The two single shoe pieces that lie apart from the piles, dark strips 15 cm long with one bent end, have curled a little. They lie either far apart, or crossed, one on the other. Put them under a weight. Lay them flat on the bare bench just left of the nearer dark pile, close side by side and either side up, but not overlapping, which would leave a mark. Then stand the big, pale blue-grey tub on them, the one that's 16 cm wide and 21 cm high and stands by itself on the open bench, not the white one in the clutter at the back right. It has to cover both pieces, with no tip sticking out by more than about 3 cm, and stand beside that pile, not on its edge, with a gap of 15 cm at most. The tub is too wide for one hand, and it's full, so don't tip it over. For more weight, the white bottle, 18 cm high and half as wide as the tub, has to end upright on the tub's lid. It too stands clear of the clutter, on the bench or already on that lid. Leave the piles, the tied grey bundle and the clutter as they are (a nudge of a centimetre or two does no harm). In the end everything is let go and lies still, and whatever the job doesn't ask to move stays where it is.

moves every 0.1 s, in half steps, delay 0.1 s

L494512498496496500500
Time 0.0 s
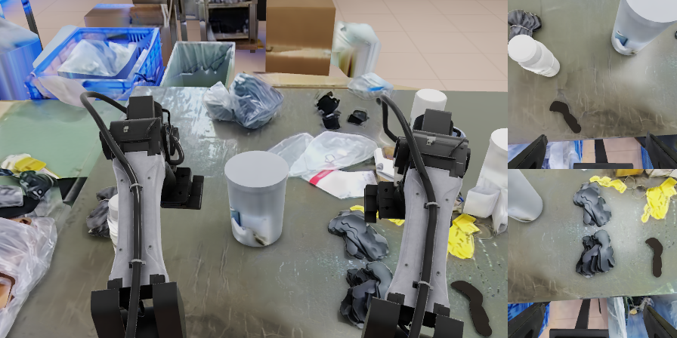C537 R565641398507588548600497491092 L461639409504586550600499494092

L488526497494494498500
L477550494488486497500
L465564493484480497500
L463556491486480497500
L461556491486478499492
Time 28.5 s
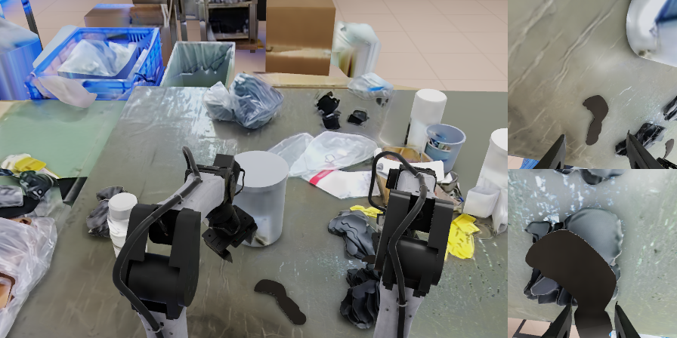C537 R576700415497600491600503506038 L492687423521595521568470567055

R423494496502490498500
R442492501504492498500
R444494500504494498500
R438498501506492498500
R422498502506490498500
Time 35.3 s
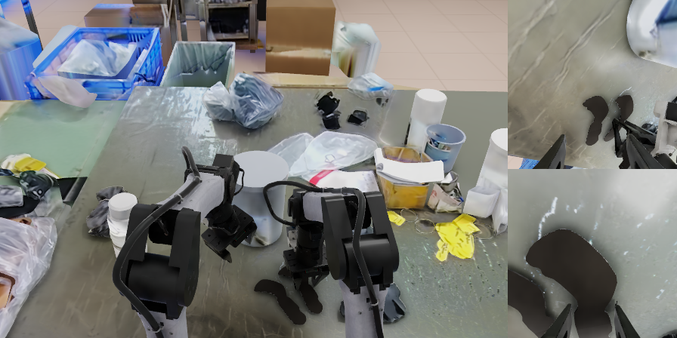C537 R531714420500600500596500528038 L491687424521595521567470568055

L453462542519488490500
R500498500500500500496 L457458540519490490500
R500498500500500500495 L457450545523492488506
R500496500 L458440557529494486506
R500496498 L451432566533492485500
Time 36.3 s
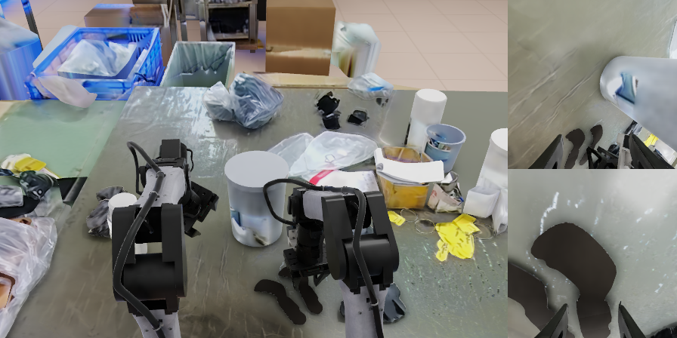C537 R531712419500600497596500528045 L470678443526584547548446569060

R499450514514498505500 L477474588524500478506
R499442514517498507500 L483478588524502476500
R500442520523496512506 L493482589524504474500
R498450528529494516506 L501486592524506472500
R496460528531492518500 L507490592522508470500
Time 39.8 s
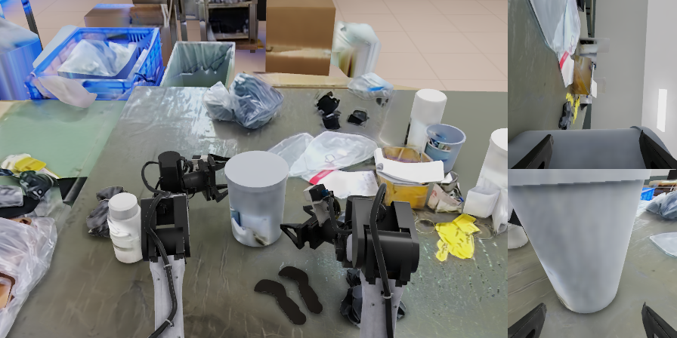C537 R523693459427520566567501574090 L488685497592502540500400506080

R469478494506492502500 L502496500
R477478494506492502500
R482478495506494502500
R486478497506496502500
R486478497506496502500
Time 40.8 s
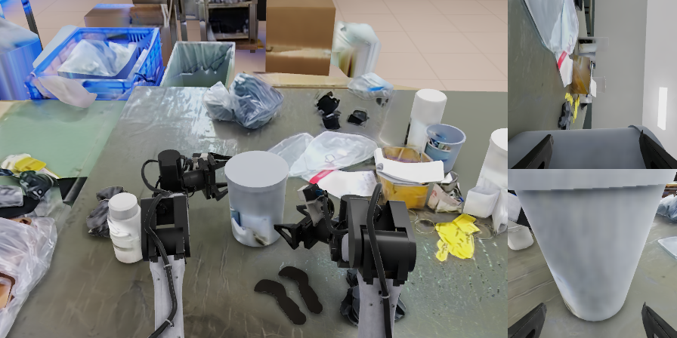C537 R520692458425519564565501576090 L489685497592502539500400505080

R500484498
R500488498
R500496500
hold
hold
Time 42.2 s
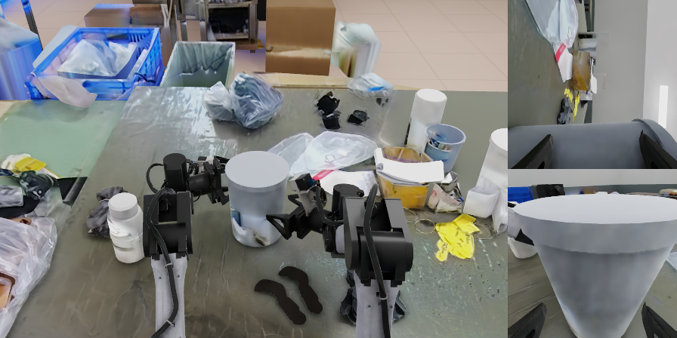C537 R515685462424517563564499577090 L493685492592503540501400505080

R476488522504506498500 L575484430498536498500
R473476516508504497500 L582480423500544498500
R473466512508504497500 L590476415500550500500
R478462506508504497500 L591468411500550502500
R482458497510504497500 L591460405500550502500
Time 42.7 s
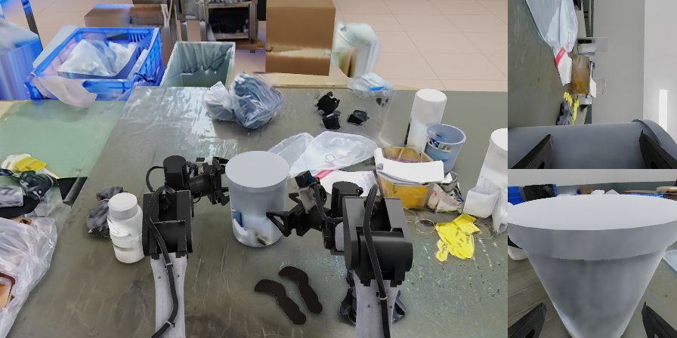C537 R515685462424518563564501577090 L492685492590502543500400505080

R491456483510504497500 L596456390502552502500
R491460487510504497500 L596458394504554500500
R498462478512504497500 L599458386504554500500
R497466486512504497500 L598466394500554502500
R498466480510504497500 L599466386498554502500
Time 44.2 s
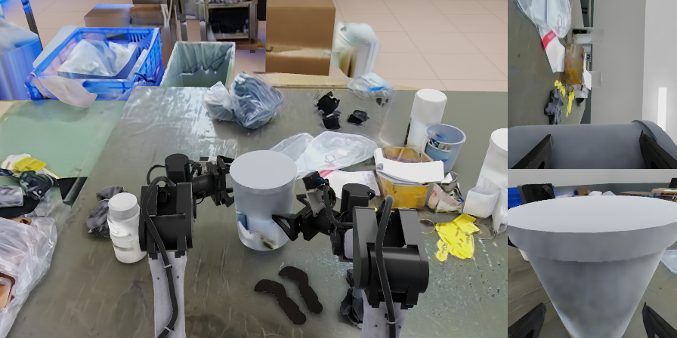C537 R518677450426518565566499575091 L496676481591502541500400505080

R492478503508502497500 L585474405500554502500
R490480503508502497500 L585474405500552502500
R490480503508502497500 L585472405502552502500
R490478503508500497500 L583470407504552502500
R490478505508500497500 L583472407504552502500
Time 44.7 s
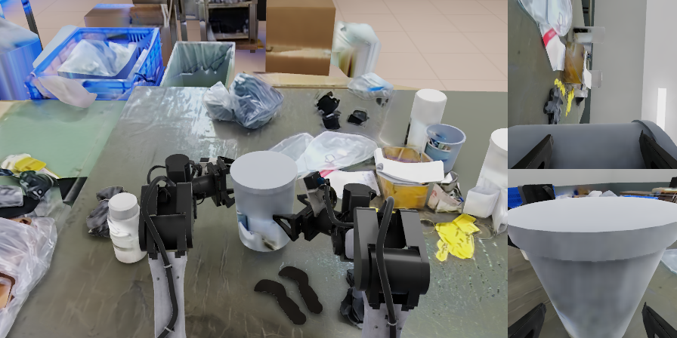C537 R519677450426518565566500575091 L497677480591503541500400507080

R488478505508500497500 L583472407504552500500
R491478507510502497500 L583470407504552500500
R491478507508502497500 L583472409502552500500
R489480507508502497500 L583478409500552502500
R488480505508502497500 L583478409500552502500
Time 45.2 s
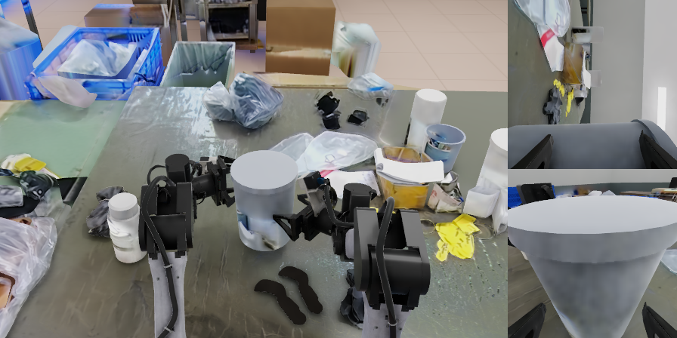C537 R519677450426518565566500575091 L497676480591502541500400506080

R488480505508500497500 L583476409502552502500
R488480505508500497500 L583470409506552502500
R488480505508500497500 L583472409506552502500
R488478505508502499500 L581468409506552502500
R490476503508502499500 L579468411506550502500
R492470497506502500500 L581460405506550502500
R493464492506502502500 L582454399506550502500
R499460482506502502500 L585450387508550501500
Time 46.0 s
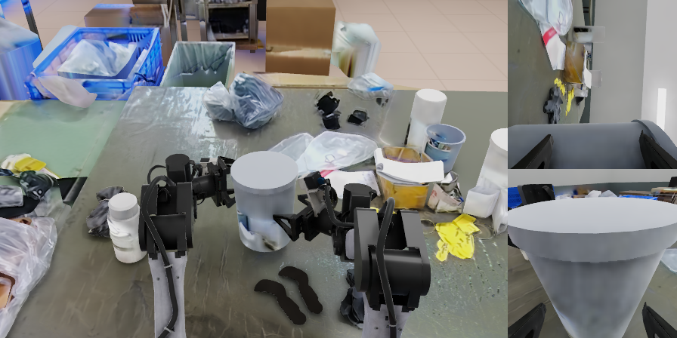C537 R519676449427518566567500575091 L497676480591503541500400507080

R497466486506502500500 L584456391508550501500
R500470480504504500500 L587460385506552502500
R507474463 L592464366506554502500
R506478469 L588468373506552502500
R509476461506504500500 L589466363506554504500
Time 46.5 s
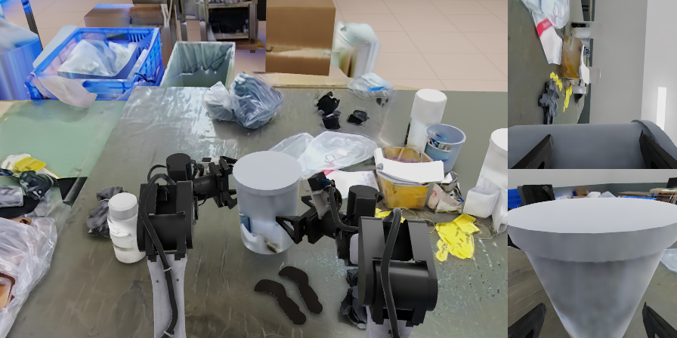C537 R521673442428518567568500574091 L499673473592503540500400507080

R504480478506502500500 L583468377508552503500
R511484461506504500500 L587472359508554501500
R506486473506502500500 L582474371510552499500
R511488457506504498500 L587478353508554499500
R506486475506502498500 L580480369506554500500
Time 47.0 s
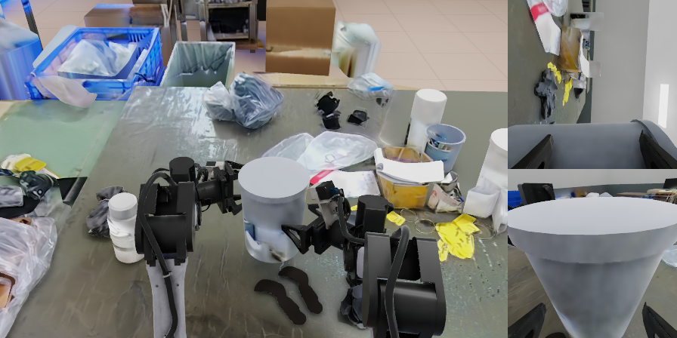C537 R523672434428517568569501572091 L502671465592504539501400506080

R506484477506502498500 L578480371504554500500
R511486465506502498500 L581480357504554500500
R508490469506502498500 L580486363504554500500
R515490457506504498500 L582484349504556500500
R508490475506502498500 L576484366504554500500
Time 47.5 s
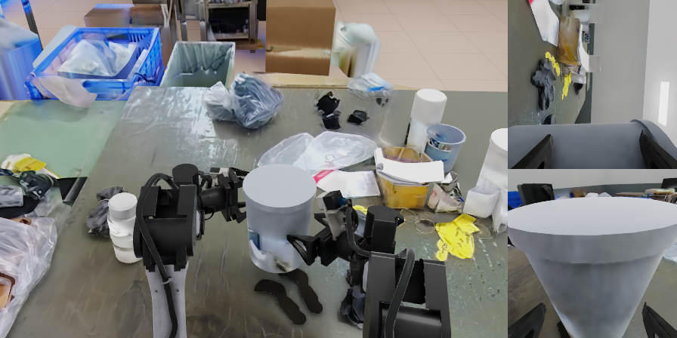C537 R526671427429517569570501572091 L505670458592504538501400506080

R508492477506502498500 L574488368504554500500
R511496465506502498500 L575490356504556500500
R510498471 L573494360502556500500
R515500457 L576494346502556500500
R508498475 L569492362504554500500
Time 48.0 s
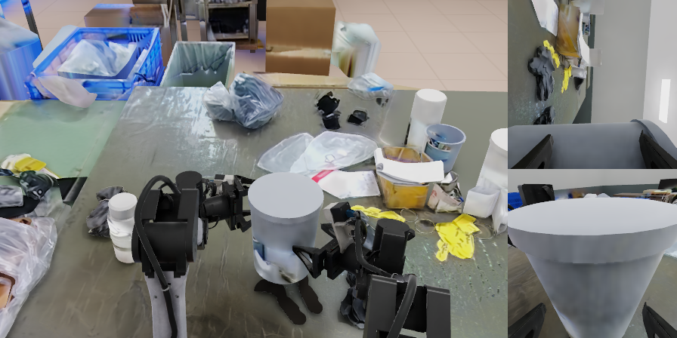C537 R529671419430516570571502570091 L508671450593504537502400506080

R508498477 L568494366504556500500
R510506471504502496500 L569500358504556500500
R508506475 L567502362504556500500
R510508469506502496500 L567504356504556500500
R508506477506500496500 L564502365506554498500
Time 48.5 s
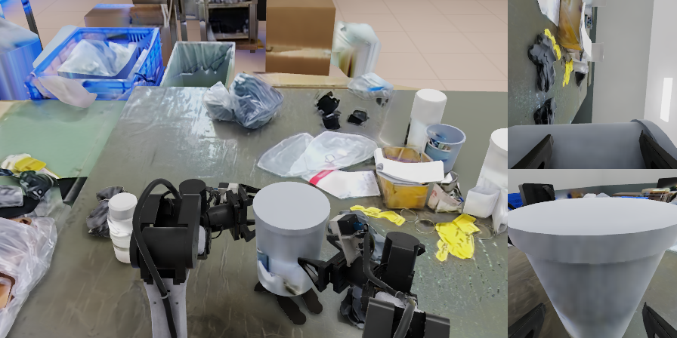C537 R531673411431516571572502569091 L511672443593505536503400507080

R508512477506500496500 L563512363504556498500
R505514484 L562520369498556498500
R505514484 L560524371496556498500
R503508490 L559518377498556498500
R502506496 L555518383496556498500
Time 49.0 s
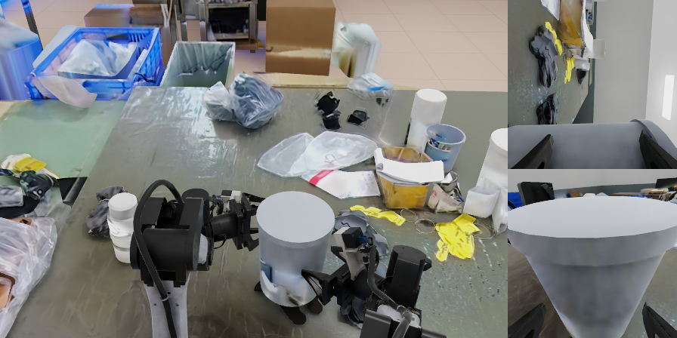C537 R533676406432516571573502569091 L513674438594505535503400505080

R500508500 L553522385494554498500
R498512502 L553528387494554496500
R498512502504498498500 L553530389492554497500
R500516504 L553538389488554499500
R498520504496498500500 L553544389484554499500
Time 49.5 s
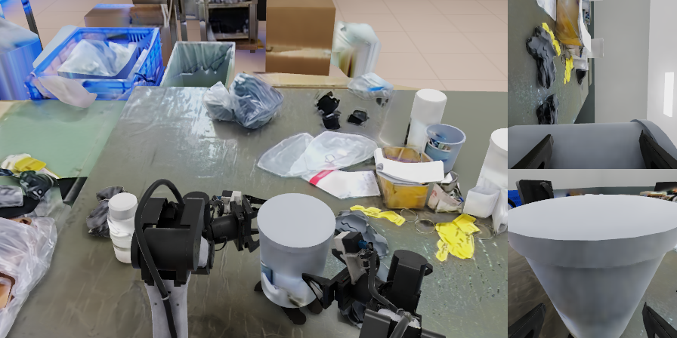C537 R533677406432515572573499569091 L513675438593504536503400501080

R498514504 L552538392486554499500
R498510504 L553534389486556497500
R498506504 L553528389488556497500
R498506504 L553530389486556497500
R498506504 L553528389486556499500
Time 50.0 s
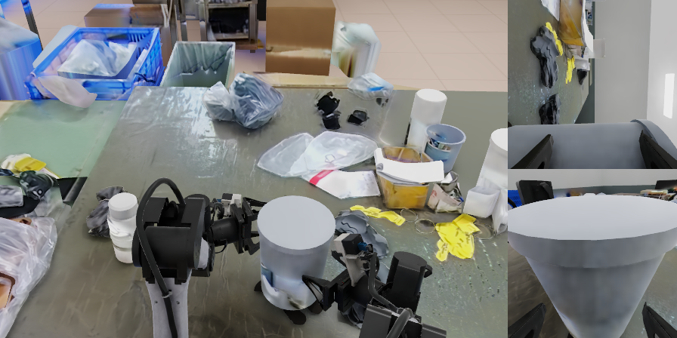C537 R533678406432516571572500569091 L513676438593504536503400503080

R498506504 L551528390486556499500
R498506504 L551526390488556499500
R498504504 L553522389492556497500
R498504504 L553522389492556497500
R498504504 L551522390490556499500
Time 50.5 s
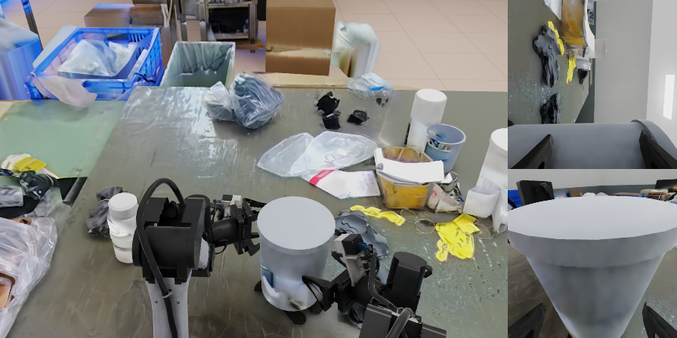C537 R533678406432516571572500569091 L513677438593504536503400503080

R498504504 L551524390488556499500
R498504504 L551522390490556499500
R496502504 L552516392494556496500
R496502504 L552516392494556496500
R496502504 L552516392494556498500
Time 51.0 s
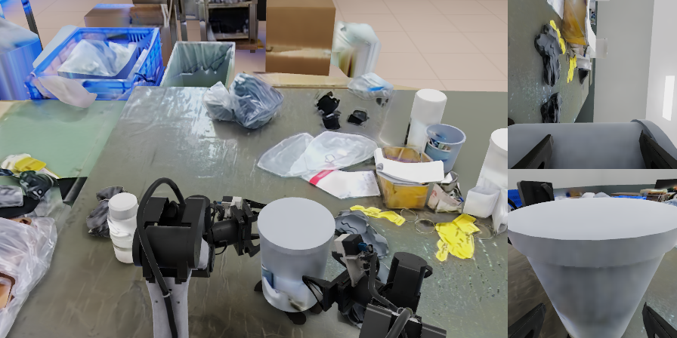C537 R533679406432516572573500569091 L513677438593505536503400505080

R496506504 L552522392492554499500
R496510504 L550522394492554499500
R496516504 L550526394494554496500
R496520502 L548532392494554496500
R494528500 L547544390490554497500
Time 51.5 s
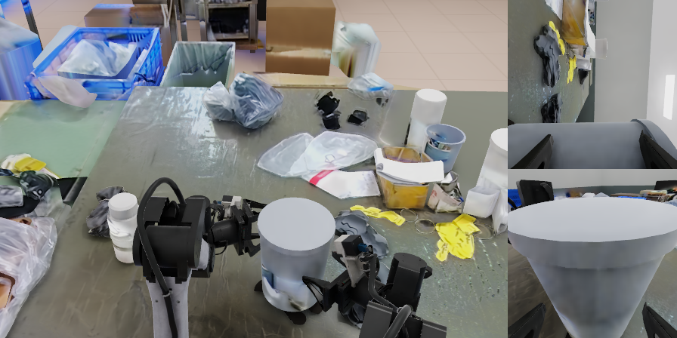C537 R533680406432516572573499569091 L513678438593504536503400503080

R494530498 L547550388486554499500
R494524500 L547544390486554499500
R494522500 L546540390486554499500
R496522500496500502500 L546540390486552497500
R496522500 L546540390486552497500
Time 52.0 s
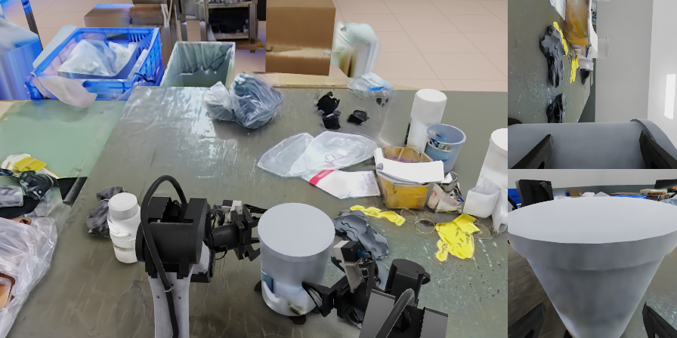C537 R533683406432516572573499569091 L513682438593504536504400503080

R496524500494500502500 L546544390484552497500
R496530500492500501500 L544548390482552499500
R496530498492500501500 L544548390482552499500
R496532498492502501500 L546548390484552499500
R496530498492502501500 L546546390484552499500
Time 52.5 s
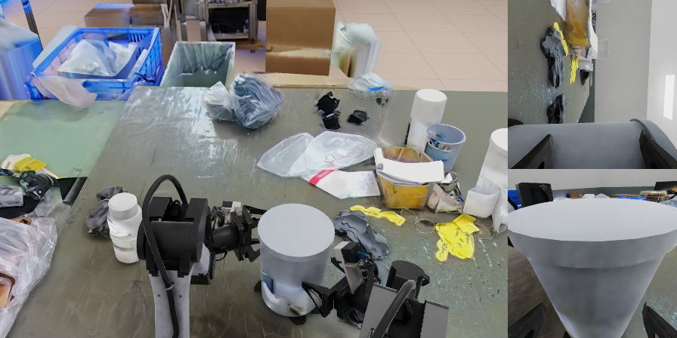C537 R533683406432514572573500569091 L513682438593504537503400504080

R496530496490502501500 L545546388484552499500
R496530496490502499500 L545544388484552499500
R496530496490502499500 L545544388484552499500
R496530496490502499500 L545544388484552499500
R496528496492500499500 L545544388484552499500
R496528496490500501500 L545544388484552499500
R496528496490500501500 L545544388484552499500
R498528496492502499500 L542540396486550499500
R498526496492502501500 L538538403486546499500
R500522494494500500500 L532532419488540499500
R503518492 L523526438490532499500
R505512492496500500500 L515518459494524500500
R509506489 L505512482494514500500
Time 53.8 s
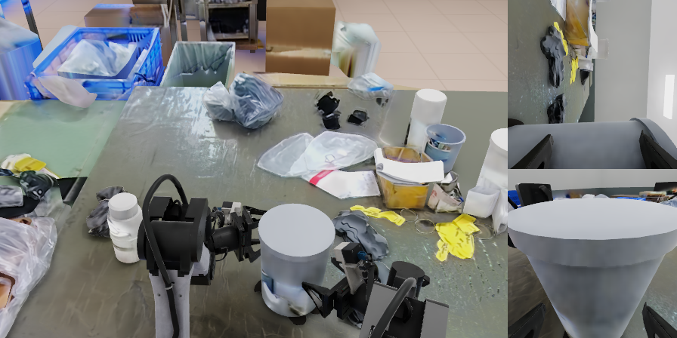C537 R533684406432515572573500569091 L513682437593504536503400503080

R515498481500500500500 L492504505496508500500
R524488476 L482494525498500500500
R542476471504502498500 L469484537502498502500
R556462468508506497500 L451480546502494504500
R572444474515514491500 L437468535511490509500
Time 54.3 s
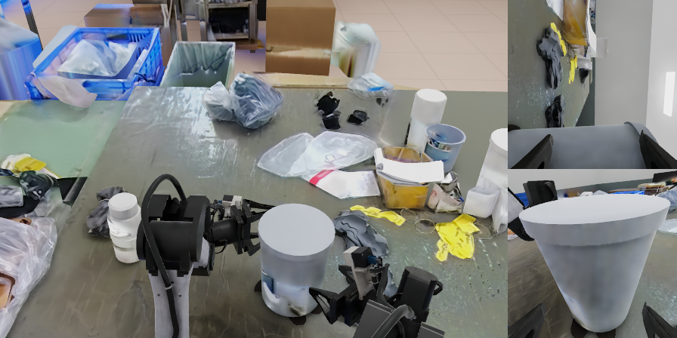C537 R539682400435517574576508565091 L510680443594505535504400504080

R579438482517518489500 L433454521523488514500
R566448493517516487500 L430436502536486521500
R550460498515514487500 L427420494548486526500
R528480500509508493500 L447436494542490521500
R516492499 L445442492542490523505
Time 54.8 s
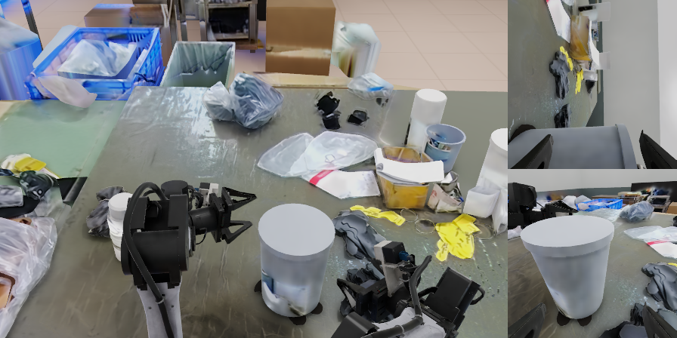C537 R551673398444515582583500556091 L499673445589511543513401497080

R508500499 L439452489536488525505
R508500499 L445456490534488521500
R508500501 L441444489540488525500
R508502501 L437446485536486527500
R506502502 L443458490532488524500
